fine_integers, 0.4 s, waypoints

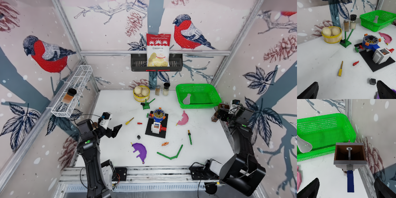R 328 -471 214, 81 -25 -54, -28 -96 2, 87. L 250 277 228, 76 -53 -38, -57 -82 0, 88. Camera -127 74 901, 65 -1 -76, -1 -100 1
32783,-47112,21357,26032,-3618,14246,8746,25000,27723,22791,22537,-7080,15105,8842

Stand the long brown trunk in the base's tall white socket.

34100,-48226,21029,25966,-3779,14347,8762,25006,27733,22800,22538,-7082,15107,8808
